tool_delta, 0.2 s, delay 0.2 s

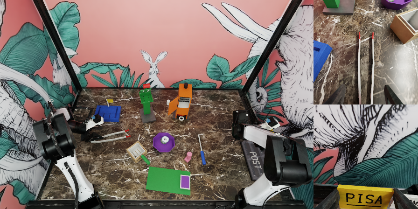R 557 728 415, 98 20 0, 2 -9 -100, 80. L -288 817 481, 71 68 17, 26 -3 -97, 59. Camera 887, 1 77 64, 100 -2 0

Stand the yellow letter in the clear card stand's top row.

R496507516497505500490 L500500500500500500501
